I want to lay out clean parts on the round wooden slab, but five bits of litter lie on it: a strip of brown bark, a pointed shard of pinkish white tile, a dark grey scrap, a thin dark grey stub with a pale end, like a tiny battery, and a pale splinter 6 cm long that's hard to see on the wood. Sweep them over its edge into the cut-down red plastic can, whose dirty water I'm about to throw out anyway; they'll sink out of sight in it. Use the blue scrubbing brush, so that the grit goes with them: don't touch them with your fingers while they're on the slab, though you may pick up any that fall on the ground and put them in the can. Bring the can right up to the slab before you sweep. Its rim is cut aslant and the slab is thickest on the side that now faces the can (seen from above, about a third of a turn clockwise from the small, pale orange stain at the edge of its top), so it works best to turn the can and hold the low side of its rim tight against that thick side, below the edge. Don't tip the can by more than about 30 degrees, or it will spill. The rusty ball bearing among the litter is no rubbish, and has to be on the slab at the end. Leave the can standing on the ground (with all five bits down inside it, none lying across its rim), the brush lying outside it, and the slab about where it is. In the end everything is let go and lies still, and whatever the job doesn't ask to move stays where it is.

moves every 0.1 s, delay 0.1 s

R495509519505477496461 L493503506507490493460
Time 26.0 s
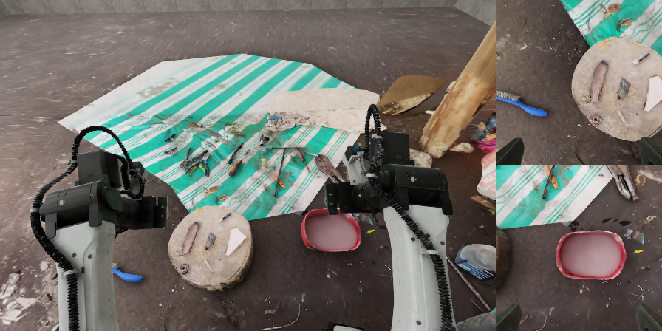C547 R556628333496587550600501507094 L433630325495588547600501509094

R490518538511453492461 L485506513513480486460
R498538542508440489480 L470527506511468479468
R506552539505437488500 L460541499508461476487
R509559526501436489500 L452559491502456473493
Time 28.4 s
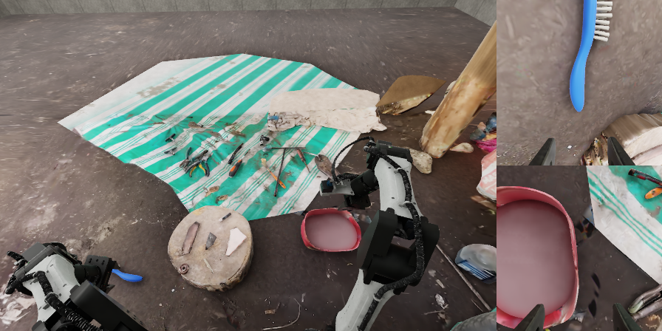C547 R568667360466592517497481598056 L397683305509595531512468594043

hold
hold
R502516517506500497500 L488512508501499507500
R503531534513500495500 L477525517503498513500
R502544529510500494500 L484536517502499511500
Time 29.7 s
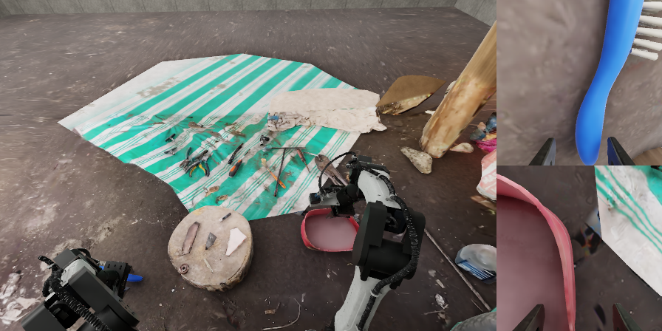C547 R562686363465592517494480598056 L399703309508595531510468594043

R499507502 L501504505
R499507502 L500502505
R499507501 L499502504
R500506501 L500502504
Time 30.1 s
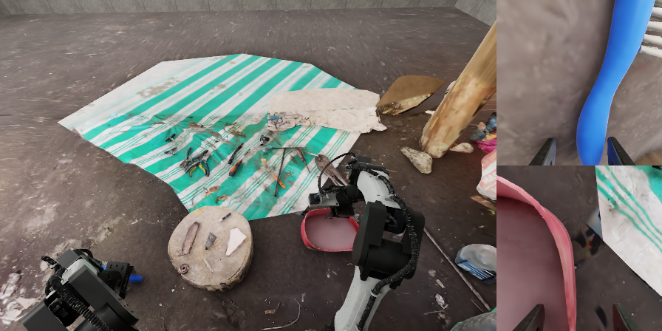C547 R562687363465592517494480598056 L399703309508595531510468594043

R500504501 L500502504
R501502501 L500502503
R501502500 L499502501
R501501499 L499502499
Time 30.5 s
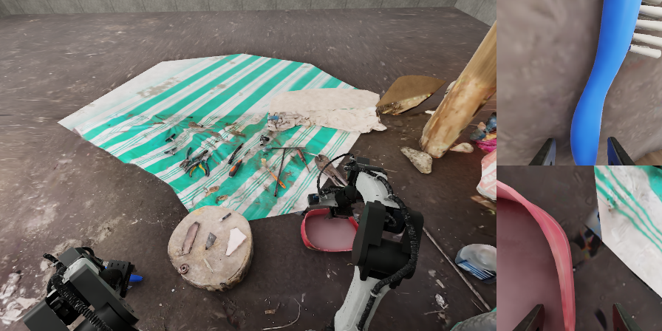C547 R562688364466592518495479598056 L400703310508595531512468594042

L499502499
hold
hold
hold
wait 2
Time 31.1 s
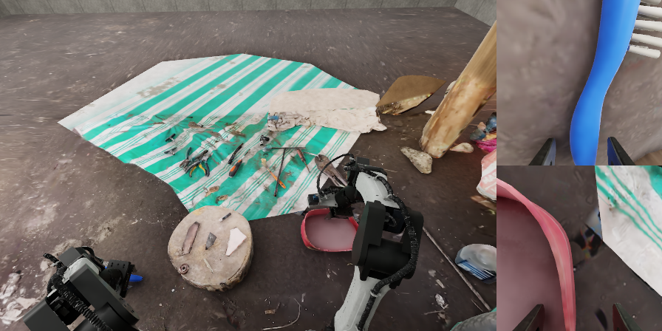C547 R562688364466592517495480598056 L400703310508595531512468594042

hold
R500500500499500500460 L500502500500500500460
R500500500499500500460 L499502500500500500460
R498500494497500501465 L505501495498500497481
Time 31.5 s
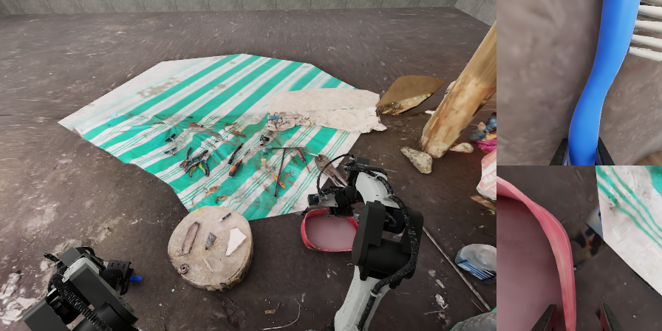C547 R562688364466593517495480598016 L399704311508595531512468594020

R497499489495500501484 L511501491496499495481
R495492481493500502500 L520496484494500491481
R491486475492500504500 L528491477491500489490
R496464495501505502500 L523481472487505492490
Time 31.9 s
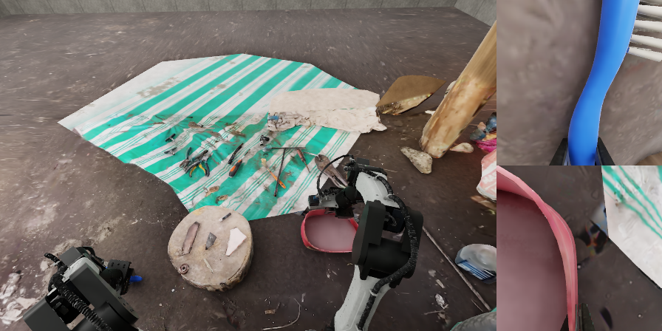C547 R563689363468593515495482598003 L400704310508595531512468594020

R501443515510511500498 L516470467483509496490
R501434519514522500498 L502466476479520503490
R499430519518530501498 L488465489478530509490
R491443499513538504498 L476466507480540516490
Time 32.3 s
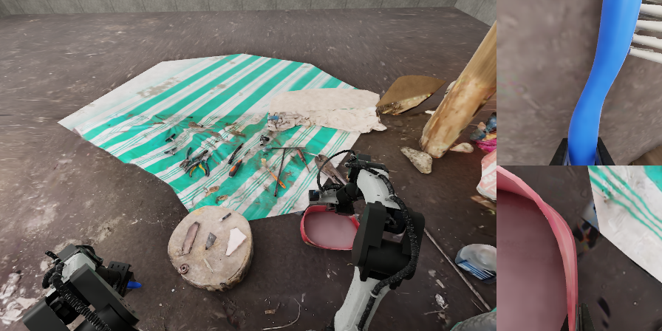C547 R564681365472593522509480598003 L400698306509599513524485596020

R485462483508542507498 L471472513479544518490
R481480472502546510498 L465473522481545525490
R482488472500548511498 L457469531484545531490
R484487475502550510498 L455465537488544535490
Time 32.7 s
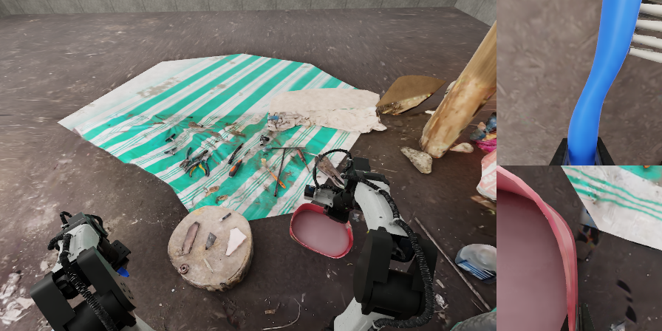C547 R557679352478594526547487587003 L391692315488599497564510576020

R486485478503551509498 L453462543490543538490
R486485479504551508498 L457458545494542542490
R486487479504552508498 L460453547497541544490
R486491474502552507498 L464447550502540547490
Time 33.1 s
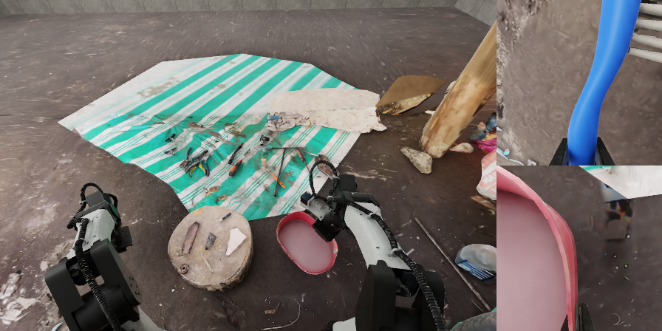C547 R551682339487596525582496558003 L383687328456590502582540541020

R487494469500553506498 L467438551506540549490
R487493470501552505498 L474431553513542550490
R487494471501552505498 L480427555517545551490
R485494478503548505498 L487437542515544549490
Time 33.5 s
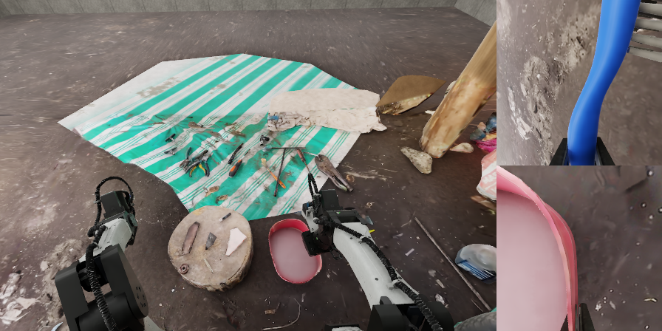C547 R544685326497598521599499517003 L379682339433569528573568508020

R484495484505544504498 L491444534514543548490
R475492502509532505498 L494460526512542543490
R467488518513522506498 L495470520511541540490
R468486524513513505498 L492481511509534532490
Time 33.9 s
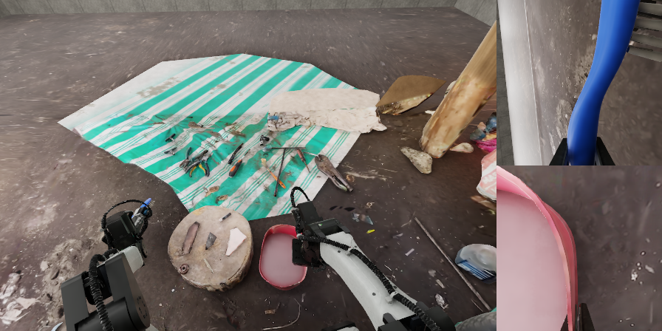C547 R536687319503598517599499487003 L380685342433548556548586483020

R471486527513507505498 L492495504505528526490
R474484533514504508498 L489498498503518518490
R475483536516502510498 L485497494502511513490
R479493531514500510498 L487485500505507511490
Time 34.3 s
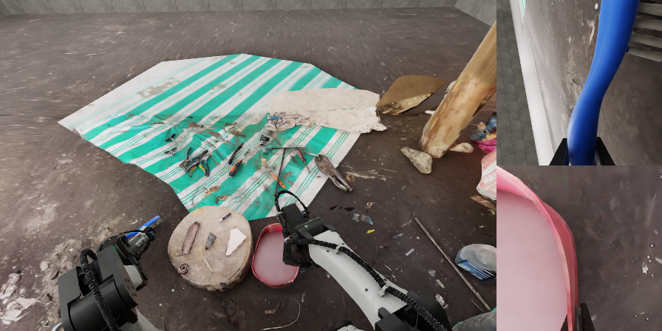C547 R533687320508598518598495481003 L379696337439546565535589470020

R482503526512500509498 L490478505506505509490
R485508519510499507498 L493475508507505508490
R489512512506499506498 L494477508507504507490
R489510513506499506498 L493477507507503507490
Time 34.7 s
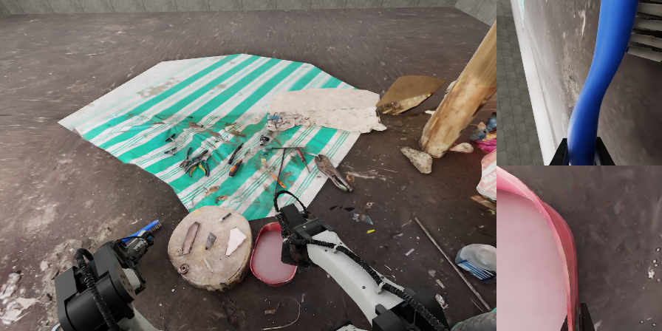C547 R532689321508598520598496481003 L378696337440544566532590469020

R489508513506500506498 L493477507507503507490
R490506515507500506498 L494480505506502505490
R490505515507500506498 L495484504504501504490
R490505515507500506498 L496488503503501503490
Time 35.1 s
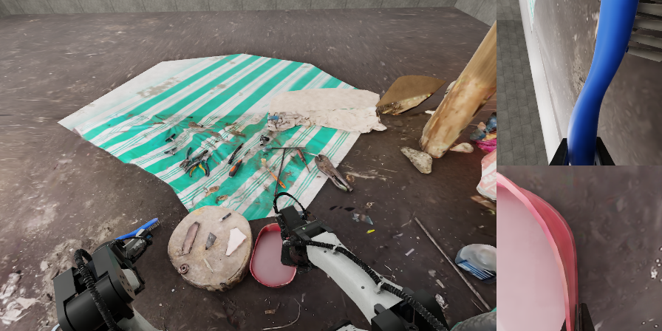C547 R532690320507598519598497481003 L377693338440540569529592472020

R490504515507500506498 L497490503502500502490
R490504515507500506498 L497491502
R490504515507500506498 L498493502
R490504515507500506498 L498493502
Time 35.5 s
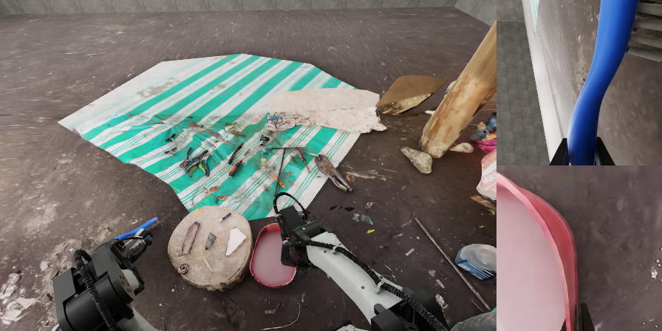C547 R532690320507598519598497481003 L377692338440539570527592473020

R490504515507500506498 L498494502
R490504515507500506498 L498496502
R490504515507500506498 L498498501
R490504515507500506498
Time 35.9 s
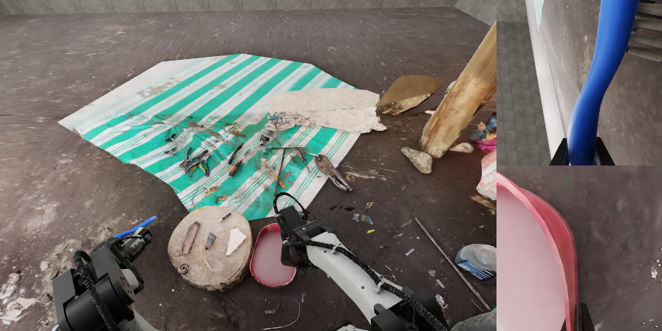C547 R532690320507598519598497481003 L376690339439537570526593474020

R490504515507500506498
R490504515507500506498
R490504515507500506498
R490504515507500506498
R490504515507500506498
R490504515507500506498 L501502499
R490504515507500506498 L501502500
R490504515507500506498 L501502500
R490504515507500506498 L501502500
R490504515507500506498 L501502499
R490504515507500506498
